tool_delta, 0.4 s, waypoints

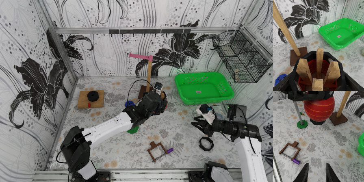R 292 679 355, -65 57 50, 61 1 79, 32. L 112 651 483, 44 43 79, 87 2 -50, 78. Camera 919, 0 78 63, 100 0 0

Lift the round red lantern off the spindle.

R500500500500500500501 L440524568514510491495
